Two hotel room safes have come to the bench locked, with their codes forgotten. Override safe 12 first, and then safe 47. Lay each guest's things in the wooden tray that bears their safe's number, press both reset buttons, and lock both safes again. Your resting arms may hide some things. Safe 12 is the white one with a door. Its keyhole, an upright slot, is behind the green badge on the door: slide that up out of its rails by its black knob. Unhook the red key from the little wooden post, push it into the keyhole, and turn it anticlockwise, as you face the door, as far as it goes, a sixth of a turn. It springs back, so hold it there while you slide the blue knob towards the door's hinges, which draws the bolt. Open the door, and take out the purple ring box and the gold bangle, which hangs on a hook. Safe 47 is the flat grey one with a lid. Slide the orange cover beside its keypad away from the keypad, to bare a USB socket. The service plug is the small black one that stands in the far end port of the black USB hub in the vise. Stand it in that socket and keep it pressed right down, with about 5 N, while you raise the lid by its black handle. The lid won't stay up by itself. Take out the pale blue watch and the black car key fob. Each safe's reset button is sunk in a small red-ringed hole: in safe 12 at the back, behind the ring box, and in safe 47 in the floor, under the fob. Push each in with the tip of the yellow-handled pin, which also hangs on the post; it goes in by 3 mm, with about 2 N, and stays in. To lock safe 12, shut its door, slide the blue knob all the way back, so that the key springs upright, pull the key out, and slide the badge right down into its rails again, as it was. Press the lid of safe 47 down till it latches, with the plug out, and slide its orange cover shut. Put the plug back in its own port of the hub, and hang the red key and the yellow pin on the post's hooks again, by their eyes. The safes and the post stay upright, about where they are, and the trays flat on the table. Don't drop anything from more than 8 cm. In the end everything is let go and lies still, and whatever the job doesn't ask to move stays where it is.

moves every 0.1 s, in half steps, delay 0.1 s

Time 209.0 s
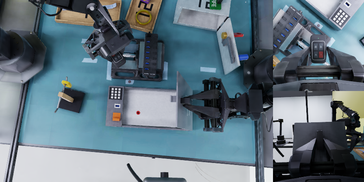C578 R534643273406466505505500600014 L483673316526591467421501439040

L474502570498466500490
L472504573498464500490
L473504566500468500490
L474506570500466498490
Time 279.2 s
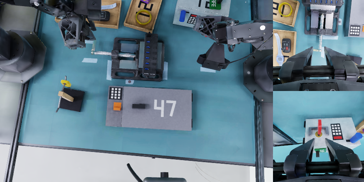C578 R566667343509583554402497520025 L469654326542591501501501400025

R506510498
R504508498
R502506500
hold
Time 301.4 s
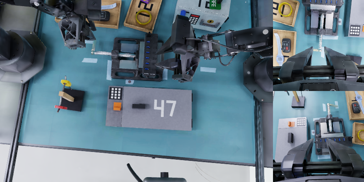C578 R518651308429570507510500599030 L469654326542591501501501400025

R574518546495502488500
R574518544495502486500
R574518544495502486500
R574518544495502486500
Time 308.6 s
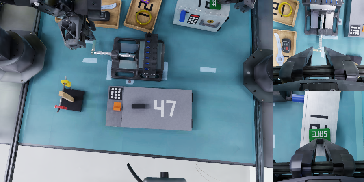C578 R573664364451587504509500600011 L469654326542591501501501400025

R496450494511490489490
R493458489518482478490
R491474483524476472490
R491482483526474472490
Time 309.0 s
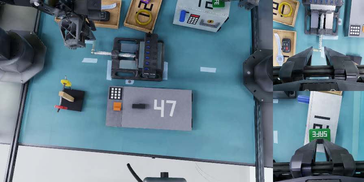C578 R572657362458591506502494600011 L469654326542591501501501400025

R495488484526474470490
R495488486526476470490
R495488486526476470490
R493488487526476470490
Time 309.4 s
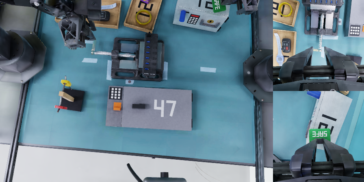C578 R572656358475596514485482597011 L469654326542591501501501400025

R493488487528474470490
R491488487528474470490
R491486487526474472490
R493488489526476472490
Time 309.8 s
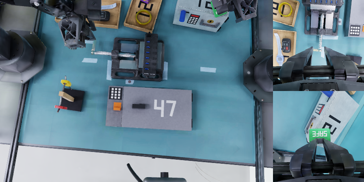C578 R571655354490596525465473590011 L469654326542591501501501400025

R493488489526476470490
R491492489525474468490
R491494489525474468490
R491492491528476470490
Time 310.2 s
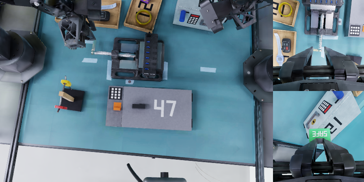C578 R570654350502592538447469579011 L469654326542591501501501400025

R491494491528476470490
R491496491525476468490
R493502493525476468490
R496504494527476468490
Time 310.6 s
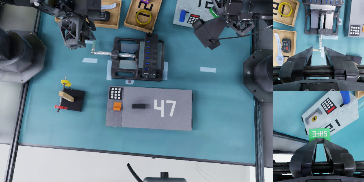C578 R568653347511585552430470565011 L469654326542591501501501400025

R498506494527476468490
R500508494527474466490
R500514498527474466490
R502516502527476466490
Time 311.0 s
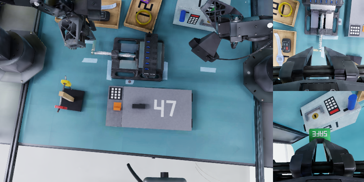C578 R567654345517573566416475549011 L469654326542591501501501400025

R502520504527476466490
R502520506527476466490
R503524508527474466490
R501526510525474468490
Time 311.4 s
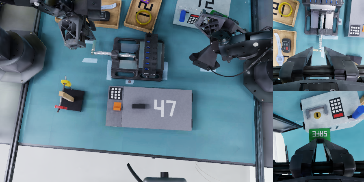C578 R567657345519560578406487533011 L469654326542591501501501400025

R503528512522480472490
R503526512516486481490
R505522512513488485490
R503520510509492489490
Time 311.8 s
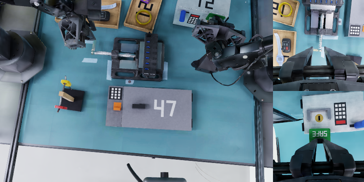C578 R567662346518549585403497522011 L469654326542591501501501400025

R503516510505496494490
R503516510504496496490
R505518510504498496490
R505516510504498496490
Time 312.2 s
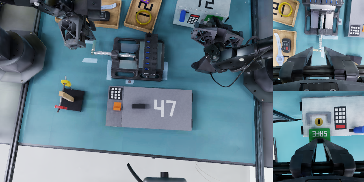C578 R567665346516547587402498519011 L469654326542591501501501400025

R507510509504498496490
R507504509
R507502509504500496490
R509502509504502496490
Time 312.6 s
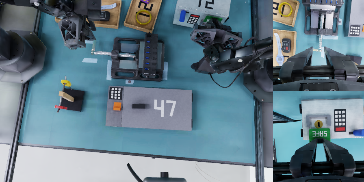C578 R566666347516547587402498518011 L469654326542591501501501400025

R507500509
R507500509
R507500507
R504500504
hold
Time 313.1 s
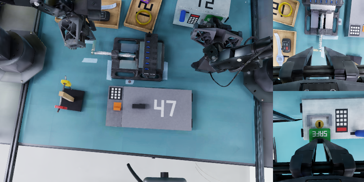C578 R567666348517546587402499519011 L469654326542591501501501400025

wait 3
R500502504
R499506508502500500490
R500512506
R498516502
R498516500
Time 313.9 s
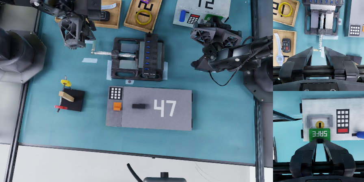C578 R568668349518544588402500520011 L469654326542591501501501400025

R498516500
R500512500
R500506500
hold
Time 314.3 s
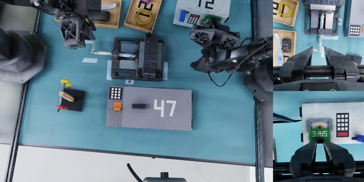C578 R567670349517544588402500519011 L469654326542591501501501400025

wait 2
R500508500
R500512500496500500490
R500510500
R500512500
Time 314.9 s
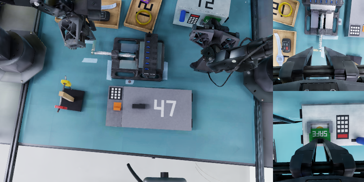C578 R567671349517545588402500519011 L469654326542591501501501400025

R500514498496500500490
R500512500
R500512500494500500490
R500514498494500500490
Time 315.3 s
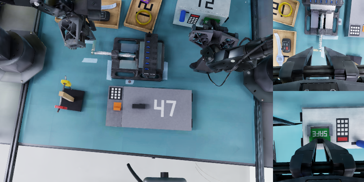C578 R567673349517547587402500519011 L469654326542591501501501400025

R502512498
R500506500
R502504498
R502504498
R502504498
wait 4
R500504498498500502520
R500502500498502502520
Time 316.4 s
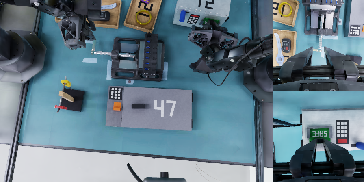C578 R567674349517548586402500519013 L469654326542591501501501400025

R500502500500500500515
hold
hold
hold
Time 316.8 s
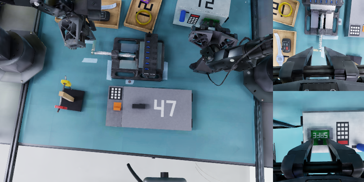C578 R568675349517549585402500519030 L469654326542591501501501400025

hold
R497488482
R491478467
R486462449
R479452442
R479438445
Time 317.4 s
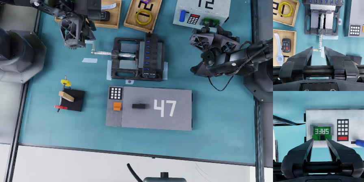C578 R568671344519548586402502520030 L469654326542591501501501400025

R482428451
R485434463
R488446473
R489468483
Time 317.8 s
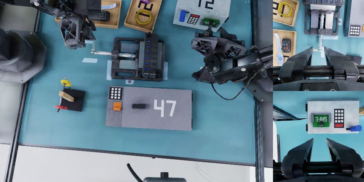C578 R566661337518548586402502520030 L469654326542591501501501400025

R489482489
R489490493
R489492493
R492492495
